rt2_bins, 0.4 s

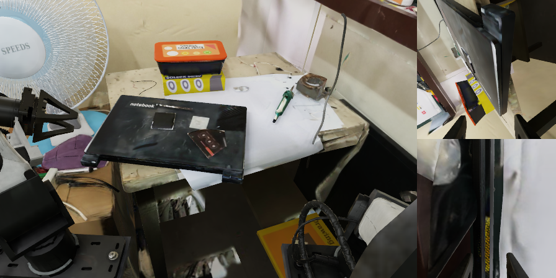R 173 -422 329, 53 -79 -30, 11 -29 95, 33. L 264 302 58, 31 -85 -42, 17 48 -86, 47. Camera -196 0 439, 74 1 -67, 3 -100 3

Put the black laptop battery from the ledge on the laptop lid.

0 131 123 124 128 128 128 163 128 128 128 128 128 128 127
